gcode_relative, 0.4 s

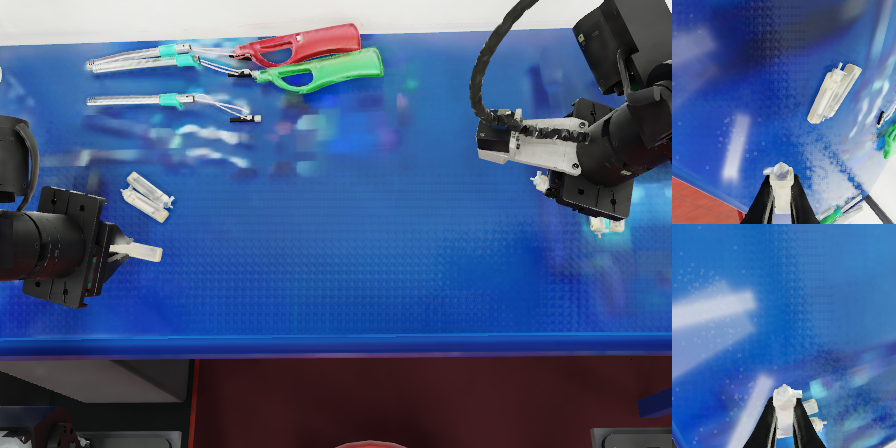R 271 -179 74, 17 22 -96, 96 -25 11, 13. L 215 263 66, 33 -27 -91, 89 -22 39, 13. Camera -32 15 702, 39 4 -92, 0 -100 -5

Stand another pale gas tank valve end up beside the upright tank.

T1 G91 G1 X3.4 Y41.6 Z6.2 A20.8 B-4.2 C-2.1 S0.0
T2 G91 G1 X15.5 Y-47.3 Z7.6 A6.5 B-17.3 C-25.7 S0.0
